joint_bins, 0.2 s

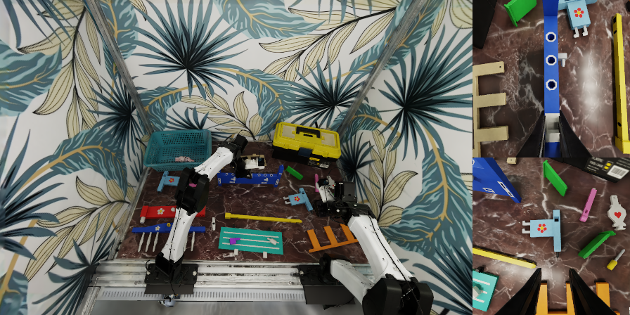R joints -7 57 39 -42 -7 -15, 249 -312 121, 50 6 -87, 18 -98 3, 43. L joints -29 133 119 -58 27 57, 418 -14 98, 0 -51 -86, -100 1 -1, 18. Camera -114 68 893, 63 -1 -78, 0 -100 2

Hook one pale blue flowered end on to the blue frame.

127 133 121 139 128 126 115 128 128 128 128 128 128 0
